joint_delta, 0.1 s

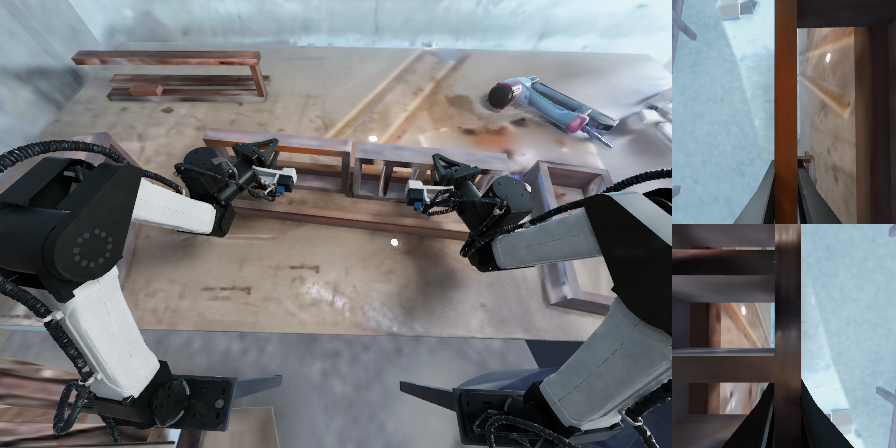R joints 8 116 41 74 -14 -90, 483 -198 144, 93 38 -1, 1 0 100, 19. L joints -6 121 53 68 26 90, 519 181 147, 85 -53 -1, -2 0 -100, 19. Camera 64 11 570, 50 3 -87, 4 -100 -1

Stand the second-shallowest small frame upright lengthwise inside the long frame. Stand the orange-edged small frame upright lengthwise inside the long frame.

R502517515554511499481 L503520512559523501481
